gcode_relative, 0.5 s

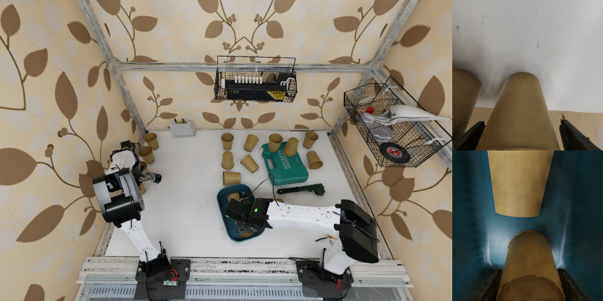R 157 -16 66, 25 6 -97, 25 -97 0, 57. L 334 493 64, 0 26 -96, -100 -8 -2, 83. Camera -118 63 883, 63 1 -78, 1 -100 0

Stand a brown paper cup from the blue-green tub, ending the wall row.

T1 G91 G1 X-11.1 Y2.0 Z60.3 A3.1 B4.6 C2.3 S47.2
T2 G91 G1 X-2.3 Y-19.2 Z53.4 A-4.3 B-4.9 C-0.4 S83.1
